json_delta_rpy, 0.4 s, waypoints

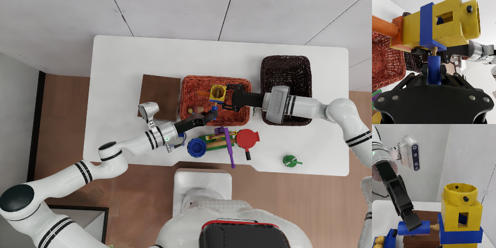R 431 4 259, 18 88 -43, 98 -13 14, 44. L 365 40 287, 44 -85 -29, -18 -40 90, 17. Camera 275 115 955, 8 1 -100, 5 -100 -1

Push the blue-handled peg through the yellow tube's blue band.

{"right": {"position": {"x": 0.8, "y": -0.7, "z": -0.1}, "rotation": {"roll": 0.0, "pitch": 0.0, "yaw": -0.1}, "grip": 0.00}, "left": {"position": {"x": 11.3, "y": -1.3, "z": 1.5}, "rotation": {"roll": 0.2, "pitch": -0.1, "yaw": 0.0}, "grip": 0.00}}
